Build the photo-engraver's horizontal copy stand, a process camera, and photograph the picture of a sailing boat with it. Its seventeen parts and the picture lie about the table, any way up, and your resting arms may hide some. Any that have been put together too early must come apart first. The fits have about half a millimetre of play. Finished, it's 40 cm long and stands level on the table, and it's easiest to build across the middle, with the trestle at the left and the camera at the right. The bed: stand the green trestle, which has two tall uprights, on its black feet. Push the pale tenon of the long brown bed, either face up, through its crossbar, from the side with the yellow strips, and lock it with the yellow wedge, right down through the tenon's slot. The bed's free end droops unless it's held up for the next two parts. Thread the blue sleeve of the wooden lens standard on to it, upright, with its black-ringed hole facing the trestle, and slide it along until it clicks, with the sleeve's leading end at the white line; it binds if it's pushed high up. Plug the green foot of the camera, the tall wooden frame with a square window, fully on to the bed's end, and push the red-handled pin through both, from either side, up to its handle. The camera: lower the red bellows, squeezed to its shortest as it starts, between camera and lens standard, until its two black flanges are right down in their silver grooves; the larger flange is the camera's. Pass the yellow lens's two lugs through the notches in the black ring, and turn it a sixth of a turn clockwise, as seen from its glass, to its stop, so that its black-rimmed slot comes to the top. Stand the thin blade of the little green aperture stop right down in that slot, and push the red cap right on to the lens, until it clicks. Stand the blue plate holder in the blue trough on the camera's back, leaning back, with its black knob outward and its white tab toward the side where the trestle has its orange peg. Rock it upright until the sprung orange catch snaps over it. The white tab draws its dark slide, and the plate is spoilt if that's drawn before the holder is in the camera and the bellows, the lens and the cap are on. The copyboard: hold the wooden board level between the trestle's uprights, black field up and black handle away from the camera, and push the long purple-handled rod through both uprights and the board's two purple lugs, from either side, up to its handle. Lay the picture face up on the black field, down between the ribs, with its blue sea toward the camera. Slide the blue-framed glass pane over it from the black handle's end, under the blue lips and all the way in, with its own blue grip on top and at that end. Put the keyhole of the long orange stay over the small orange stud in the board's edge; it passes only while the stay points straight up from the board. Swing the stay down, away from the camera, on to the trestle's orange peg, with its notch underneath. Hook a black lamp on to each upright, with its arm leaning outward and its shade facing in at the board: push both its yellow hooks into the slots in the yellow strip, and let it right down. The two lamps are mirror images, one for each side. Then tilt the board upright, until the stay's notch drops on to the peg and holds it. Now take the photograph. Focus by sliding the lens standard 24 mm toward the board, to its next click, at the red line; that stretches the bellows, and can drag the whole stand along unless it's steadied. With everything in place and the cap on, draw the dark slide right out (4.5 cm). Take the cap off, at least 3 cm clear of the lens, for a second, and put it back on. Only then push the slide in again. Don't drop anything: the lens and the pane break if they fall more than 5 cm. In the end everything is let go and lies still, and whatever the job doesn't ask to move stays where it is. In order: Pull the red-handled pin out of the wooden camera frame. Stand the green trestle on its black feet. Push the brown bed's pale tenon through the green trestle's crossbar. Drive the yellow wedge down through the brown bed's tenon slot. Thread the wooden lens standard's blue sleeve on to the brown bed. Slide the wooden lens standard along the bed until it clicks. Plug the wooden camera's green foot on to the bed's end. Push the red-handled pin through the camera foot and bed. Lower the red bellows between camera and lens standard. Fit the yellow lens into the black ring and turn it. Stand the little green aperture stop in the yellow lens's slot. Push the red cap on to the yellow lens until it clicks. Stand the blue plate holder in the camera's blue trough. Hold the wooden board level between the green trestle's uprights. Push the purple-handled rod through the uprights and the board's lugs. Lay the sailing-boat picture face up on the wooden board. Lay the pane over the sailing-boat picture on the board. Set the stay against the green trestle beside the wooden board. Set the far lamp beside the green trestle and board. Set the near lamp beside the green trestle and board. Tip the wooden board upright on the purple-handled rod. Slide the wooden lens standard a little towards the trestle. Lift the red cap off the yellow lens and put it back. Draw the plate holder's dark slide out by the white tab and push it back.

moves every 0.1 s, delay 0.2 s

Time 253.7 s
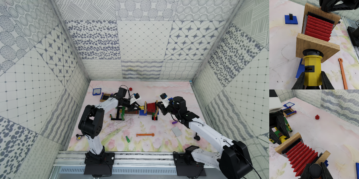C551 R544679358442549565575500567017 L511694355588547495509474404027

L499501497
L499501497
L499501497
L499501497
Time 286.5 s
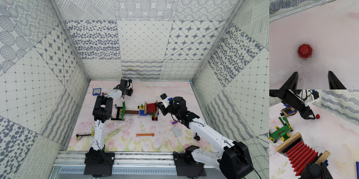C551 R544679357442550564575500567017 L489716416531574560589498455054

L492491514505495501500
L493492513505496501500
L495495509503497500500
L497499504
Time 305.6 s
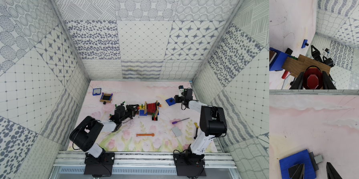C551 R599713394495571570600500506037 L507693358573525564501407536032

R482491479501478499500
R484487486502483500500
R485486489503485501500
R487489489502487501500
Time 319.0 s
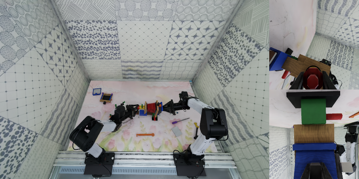C551 R552695354409541506493500400015 L507693358573525564501407536032

R500504501
R501502501
R501500500
hold
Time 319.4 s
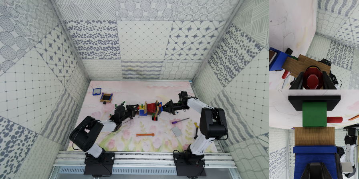C551 R552696354410542506494501400015 L507693358573525564501407536032

R501502500499502497490
R502503500498502493490
R501503500498502489490
R500502499498502485490
R500501499498502482490
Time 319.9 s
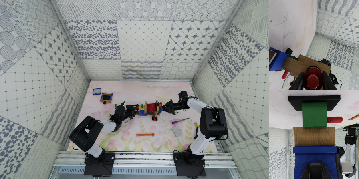C551 R552696354410544506494500400015 L507693358573525564501407536032

R499501499498502482490
R500502499498502483490
R500502499498502484490
R499502499499502485490
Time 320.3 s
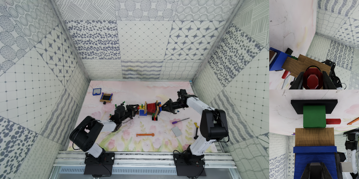C551 R551695354417556505494500400015 L507693358573525564501407536032

R499502499499502486490
R499502499499502487490
R499501499499502488490
R498500500500501490490
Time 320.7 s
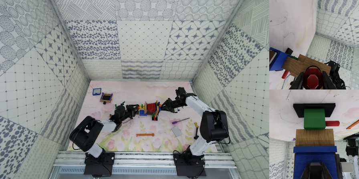C551 R550695354424565505494500400015 L507693358573525564501407536032

R497499500500501491490
R498500500501501494490
R498500500501501496490
hold
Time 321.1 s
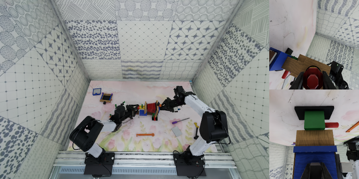C551 R550694354430571504494500400015 L507693358573525564501407536032

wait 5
R499499500
R500499500500500499490 L499500499
R501499500
R501499500500500500490
hold
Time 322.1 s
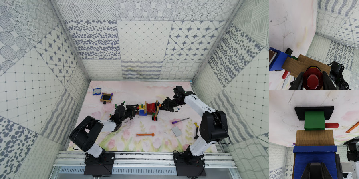C551 R550694354430571504494500400015 L507693358573525564501407536032

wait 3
R501499500500500500524 L499499500500500500514
R501499500500500500524 L499500500500500500514
R501499500500501500520 L499500500500500500513
R501498501 L497499503
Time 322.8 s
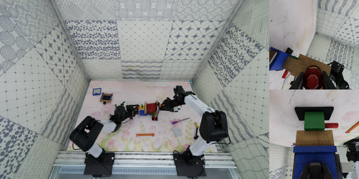C551 R550695354430571503495499400038 L508693357574525562501407536045

R501498502 L497498504
R500498502 L497499504
R507494496499499499500 L492499497499499501500
R514490491498498498500 L487501489498500502500
R531487489500497490500 L474501474497501503500
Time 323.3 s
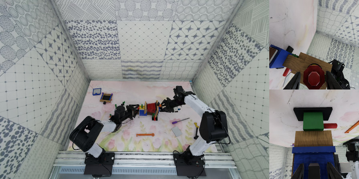C551 R550695354430572503495499400038 L508693357574525562502407536045

R546487488503497483500 L463503465496502505500
R552504483506494470500 L453502469500501512500
R553519477509492459500 L449501476505501518500
R547534474508488453500 L452506502510500529500
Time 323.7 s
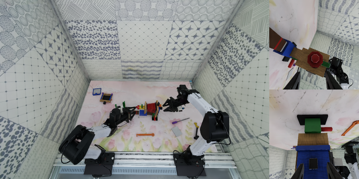C551 R561692353440580504495501400038 L497689348573526563503407535045

R544545473506486451500 L456516522512500539500
R543543479506485452500 L461522536511502545500
R546537484507485452500 L461516543512504547500
R542524489508486459500 L456513542511506548500
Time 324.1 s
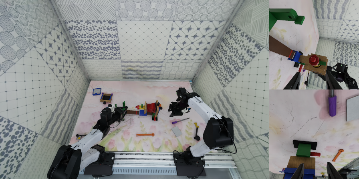C551 R571704343478597500511503401038 L483689352562537569530407523045

R537515492509487465500 L452516540509507549500
R528508494507491475500 L445525535503509550500
R519505494505493482500 L441532532498510551500
R513501498504496488500 L437539526493513550500
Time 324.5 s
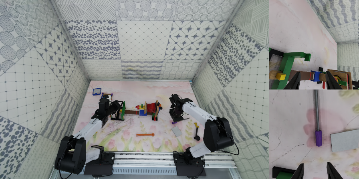C551 R580712337511599503526500403038 L469690367545552572568427510045

R510499499503497492500 L435543520489516549500
R508498500503498494500 L433545513485519547500
R507498499502498495500 L432544508482521544500
R506498499502499496500 L439538504482520536500
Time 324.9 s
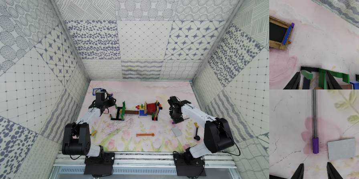C551 R581712337518598505529500404038 L450700376524572565594466504045

R506499498502499496500 L446533500483518529500
R505499498501499497500 L461525498486513520500
R503499499 L471519499490508513500
L483513499493505507500
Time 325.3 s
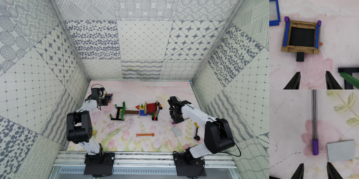C551 R583712337520598506529500404038 L433709379509585552599495491045

L489509499495502504500
L493507499496501502500
L494506500496500501500
L494506500497499501500
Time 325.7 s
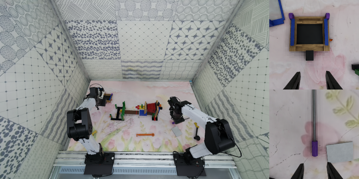C551 R583712337521597507530500405038 L430711379507587549599500486045

L494506501497499501500
L495507499497499501500
L497504499
L499501500
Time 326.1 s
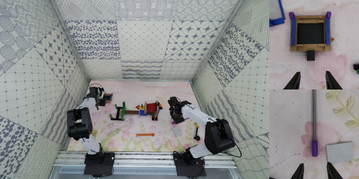C551 R583712337521597507530500405038 L429712379506588547599501486045

L500500500
hold
hold
hold
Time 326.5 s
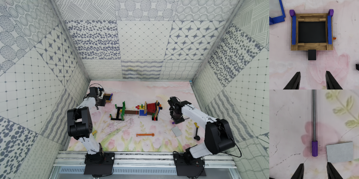C551 R583712337521597507530500405038 L429712379505589546599501486045

R500511505502500501500 L499509508501499500500
R501520510504499502500 L498516515503499500500
R501522510504499502500 L498515516503499500500
R503524509 L499513516504499500500
R504524508 L500509516504499500500
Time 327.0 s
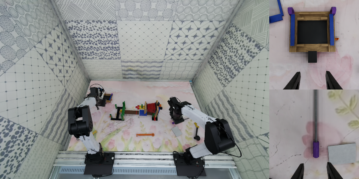C551 R583715337521597509531502405038 L428717381505589545599501486045

R505524506 L501509516504499500500
R503519504 L501507512503499500500
R503516503500501500500 L502505510
R503514502 L503503509
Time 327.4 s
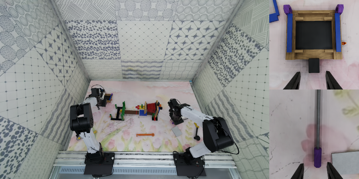C551 R584720338520597510532503405038 L428722383505589545599501487045

R504515499498501500500 L503504508502500500500
R505516497497502500500 L503506507
R506515497497502500500 L503507506
R506516496497502500500 L504506507501500499500
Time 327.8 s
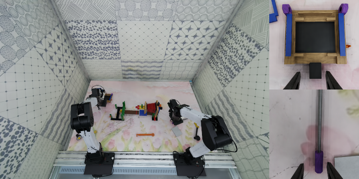C551 R584723339520597510531503405038 L428724384505589545599502487045

R504513497 L504503507
R503510498 L503500506
R502508499 L504499505
R502507499 L504499504
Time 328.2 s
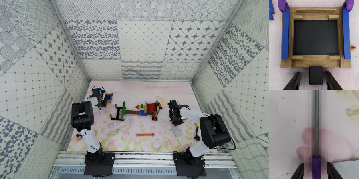C551 R585725338521597508531501405038 L428725385505589545599502487045

R502507498 L504499504
R502507498 L504499504
R502506498 L504499503
R501504499 L503499503
